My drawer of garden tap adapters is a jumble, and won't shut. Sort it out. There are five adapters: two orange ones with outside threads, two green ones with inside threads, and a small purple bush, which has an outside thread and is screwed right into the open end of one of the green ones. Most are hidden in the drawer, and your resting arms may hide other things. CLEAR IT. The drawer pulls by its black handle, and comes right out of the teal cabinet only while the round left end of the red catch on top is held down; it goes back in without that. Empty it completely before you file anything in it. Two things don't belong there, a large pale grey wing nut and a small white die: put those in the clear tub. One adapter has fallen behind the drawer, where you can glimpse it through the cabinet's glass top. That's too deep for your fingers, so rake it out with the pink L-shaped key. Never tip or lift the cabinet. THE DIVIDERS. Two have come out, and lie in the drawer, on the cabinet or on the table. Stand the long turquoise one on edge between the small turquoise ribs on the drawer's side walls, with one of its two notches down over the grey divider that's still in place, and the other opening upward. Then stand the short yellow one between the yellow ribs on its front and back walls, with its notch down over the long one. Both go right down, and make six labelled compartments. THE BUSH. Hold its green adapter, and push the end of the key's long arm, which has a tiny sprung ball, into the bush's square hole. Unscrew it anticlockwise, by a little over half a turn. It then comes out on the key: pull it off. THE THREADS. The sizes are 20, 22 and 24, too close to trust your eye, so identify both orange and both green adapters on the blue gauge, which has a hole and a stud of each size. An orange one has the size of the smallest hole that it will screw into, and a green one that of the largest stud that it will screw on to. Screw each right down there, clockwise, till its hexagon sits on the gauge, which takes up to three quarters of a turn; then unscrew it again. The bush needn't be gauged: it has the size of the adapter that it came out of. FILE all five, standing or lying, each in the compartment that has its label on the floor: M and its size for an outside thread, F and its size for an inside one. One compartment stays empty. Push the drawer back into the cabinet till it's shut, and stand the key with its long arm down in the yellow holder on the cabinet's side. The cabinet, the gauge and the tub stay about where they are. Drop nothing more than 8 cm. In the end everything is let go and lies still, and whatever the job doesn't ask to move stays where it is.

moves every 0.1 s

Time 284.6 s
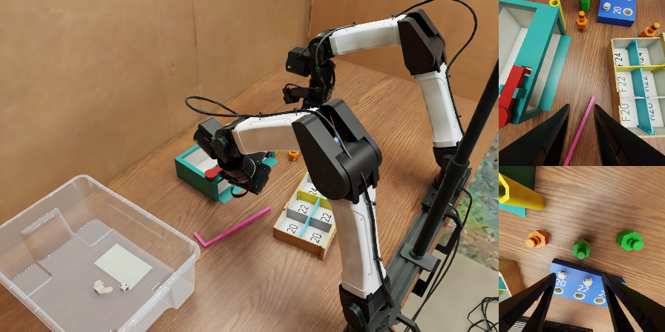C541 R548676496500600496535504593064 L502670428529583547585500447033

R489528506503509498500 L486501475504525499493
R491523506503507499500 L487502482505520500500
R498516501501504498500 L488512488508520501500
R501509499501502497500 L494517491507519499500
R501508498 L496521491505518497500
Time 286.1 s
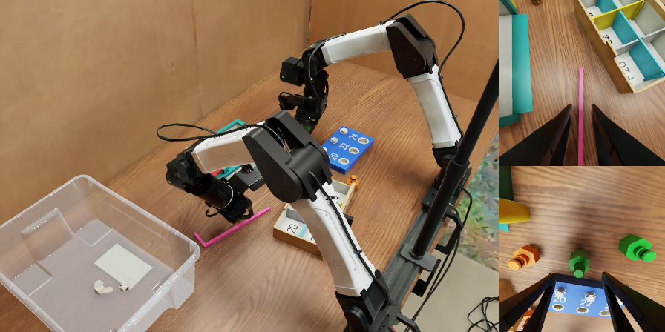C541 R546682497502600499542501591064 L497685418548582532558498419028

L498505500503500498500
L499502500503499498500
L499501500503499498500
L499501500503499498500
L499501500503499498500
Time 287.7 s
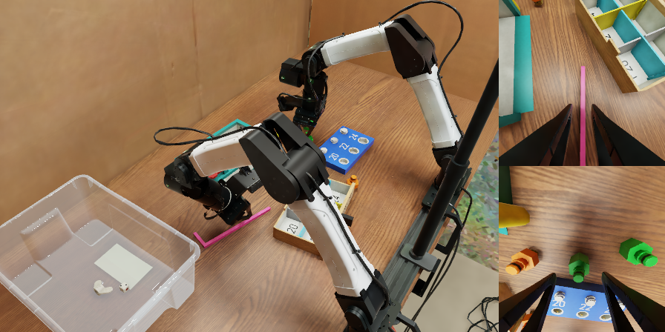C541 R545684497501600499542500591064 L496685418549580535558500419028

R502515497
R502509498
R501506499
R500507500
R501507499
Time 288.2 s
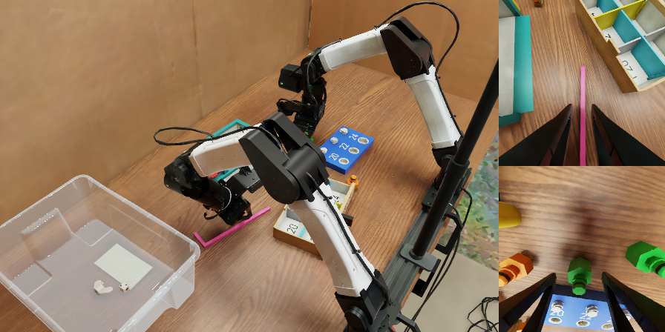C541 R545688497501600499541500591064 L496685418549580535558500419028

R502509499
R502508499
R501508499
R502505499
R502503499
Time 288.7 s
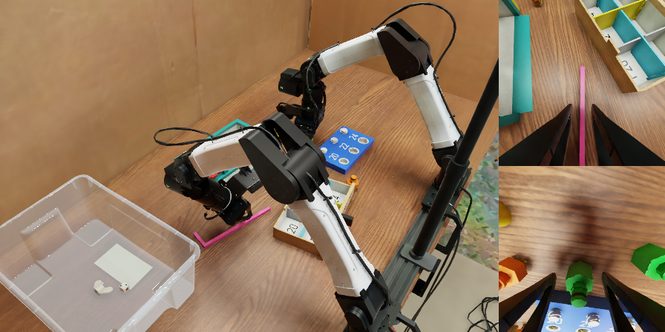C541 R545691497501600499541501591064 L497685418549580535558499419028

hold
hold
hold
R501500500500501500460
R501500500500501500460
R500499500500501500460
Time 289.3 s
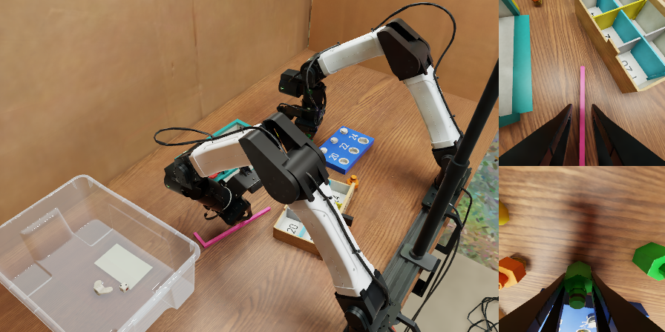C541 R545691497502600499542501591032 L497685418549580535558499419028

R500499500500500501469
R500499500500500501469
R500499500500500500469
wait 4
L500507498500499500495
L500512497500498500495
L501513497
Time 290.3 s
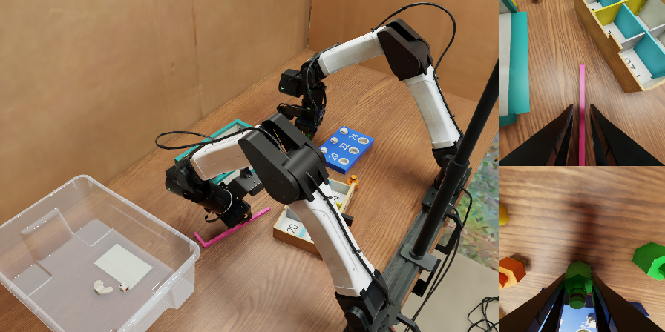C541 R545691497502600499542501591032 L497687418548580535558500419023

L500511497
L498509498
L497508499
L497508499
L497509499
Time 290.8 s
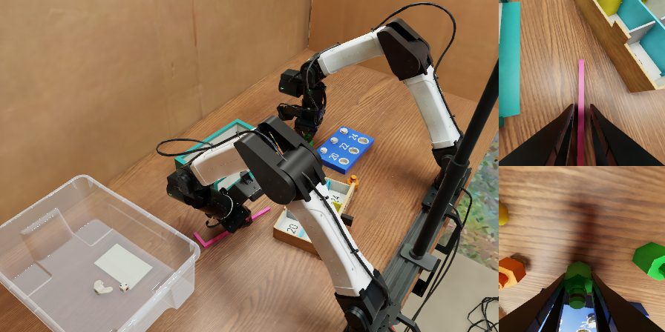C541 R545691497502600499542501591032 L497692418548580535559500419023

L497509499
L498506499
L498504499
L498504499
L498504499
L498504498
L498504499
L498504498
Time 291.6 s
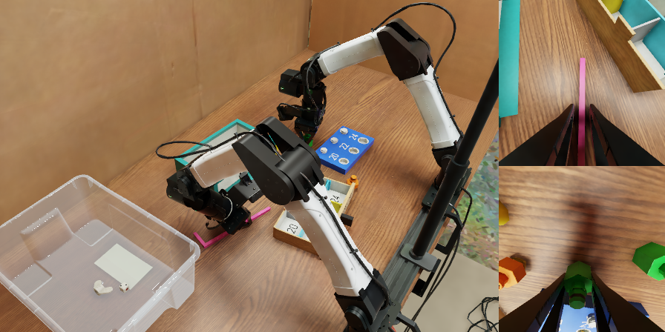C541 R545691497502600499542501591032 L497693418549580536559500419023

L498504498
L499504498
L499504498
L499504498498500501478
L499504498498500501478
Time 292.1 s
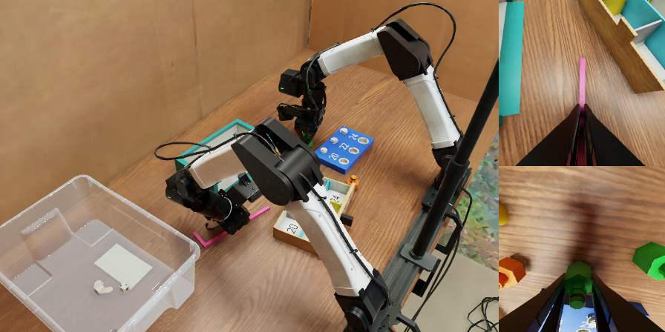C541 R545691497502600499542501591032 L497693418549579537560500420007

L500504497498501501494
L500504497498501501494
L500504497498501501494
L500504497
L500504497
L500504497
L500504497
L500504497
L500504497
L500504497
L500504497
R496475501497502503490 L499479497501500503494
R493450501494504505490 L499454498504500504494
R488440502491508512490 L500436498511498507494
R484441501490512518490 L498420503520497512494
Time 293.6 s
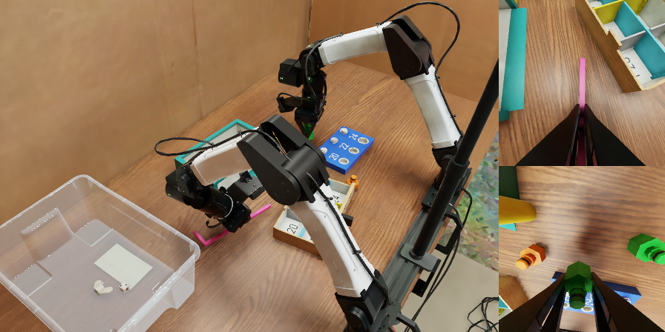C541 R545681495500600491544508589032 L497686416546580539562503421008

R491449497487514519490 L504419506525497514494
R494456494485515519490 L512426507527497512494
R495463488483514518490 L527440504525497509494
R498467482482513517490 L537450502524497508494
R500477483485510512490 L533460502518498504494
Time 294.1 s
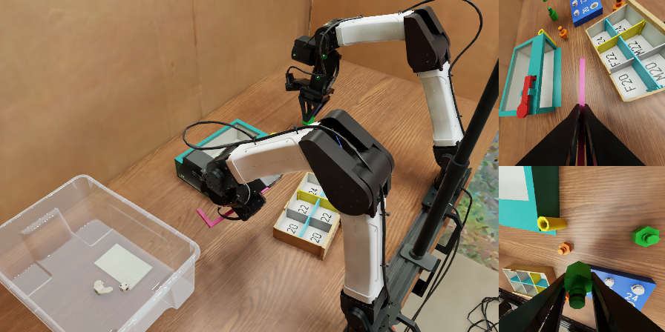C541 R543667493478595477554531578032 L501667415528572563562536431008

R500482479483509511490 L537465504516498502494
R499483477482510511490 L543470508516499503494
R499485481484509509490 L541473506512500501494
R497484477483509510490 L535474511509501499494
R496486471481509511490 L529478516506501499494
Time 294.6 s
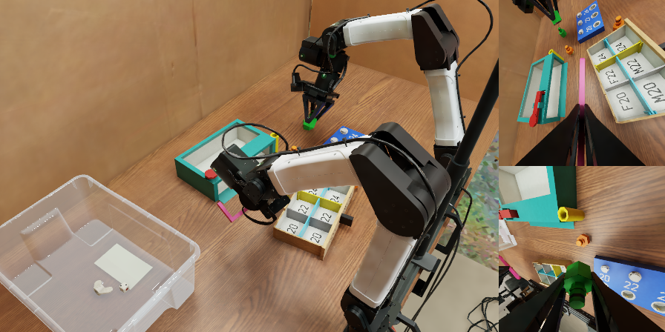C541 R544665484468587462558550565032 L513663417523565573562548438008

R496487464477510512490 L524481513505501498494
R495486462476510512490 L515482506503500499494
R494484460475510512490 L507484502503500500494
R494483459474510512490 L507484502503501501494
R494482458474510512490 L507484502504502502494
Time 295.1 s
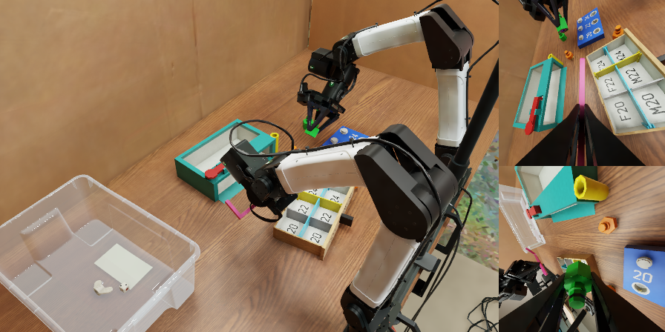C541 R543664471452570447557571541032 L516662419523564573564547439008

R494481455473509511490 L507484502504502502494
R495481454472508511490 L506487502503502502494
R496481454471508510490 L505492501
R498481455470508509490 L503496501
R500481454468508507490 L501497501
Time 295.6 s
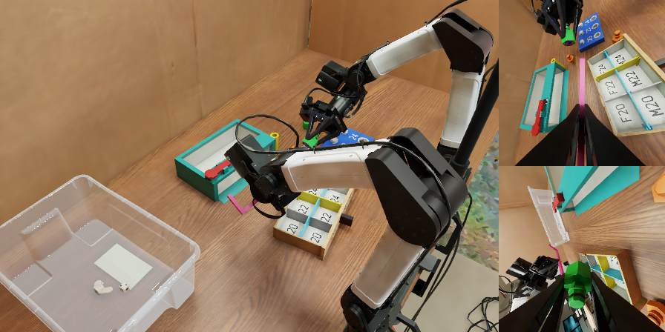C541 R539661456434545439544588517032 L517659420523563574562549439008

R503484466473505501490 L501497501
R507487467472504497490 L501497501
R504489472477504500490 L500497501
R506490470477503499490 L500498501
R508495476479501494490 L500498501
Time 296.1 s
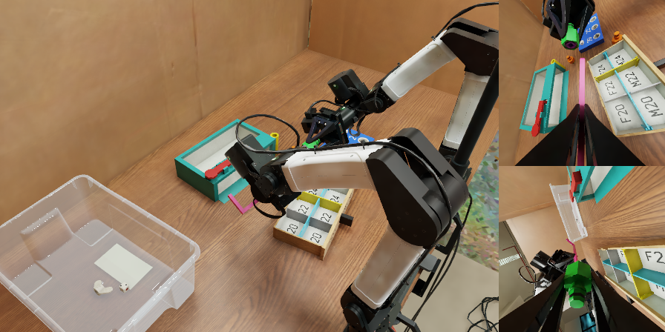C541 R538657446427525436535593495032 L518659420523562575562549439008

R508498481481501492490 L499498501
R506497483485501496490
R505497483486500497490 L499499501
R505501484486500495490 L499499501
R505504487487500494490
